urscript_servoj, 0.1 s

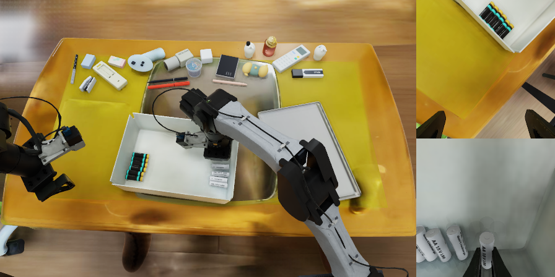R joints 38 141 124 -77 6 -40, 371 -36 33, 1 -12 -99, 98 -20 4, 13. L joints 16 89 79 -75 16 73, 291 348 165, 16 -24 -96, -84 -54 0, 92. Camera 36 21 818, 44 -3 -90, -6 -100 0
servoj([0.6704, 2.4573, 2.1632, -1.3425, 0.1037, -0.6943]) # right
rq_move(219) # right
servoj([0.2868, 1.5609, 1.3868, -1.3103, 0.2833, 1.2798]) # left
rq_move(2) # left

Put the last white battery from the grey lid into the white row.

servoj([0.6783, 2.4687, 2.1440, -1.3490, 0.0880, -0.6788]) # right
rq_move(255) # right
rq_move(1) # left
